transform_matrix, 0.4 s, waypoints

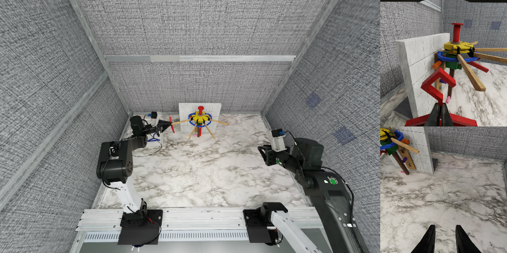R 247 -272 276, 79 20 -58, 24 -97 0, 27. L 449 188 216, 36 -93 -1, -93 -36 3, 4. Camera -57 67 796, 64 0 -77, 0 -100 0
right matrix: 0.561 0.239 0.792 0.247 0.137 -0.971 0.196 -0.272 0.816 -0.001 -0.578 0.276; gripper: 0.027
left matrix: 0.032 -0.933 0.359 0.449 0.004 -0.359 -0.933 0.188 0.999 0.031 -0.008 0.216; gripper: 0.004

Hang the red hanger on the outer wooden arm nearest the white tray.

right gripper: 0.026
left matrix: 0.004 -0.934 0.357 0.445 0.004 -0.357 -0.934 0.177 1.000 0.005 0.002 0.223; gripper: 0.000
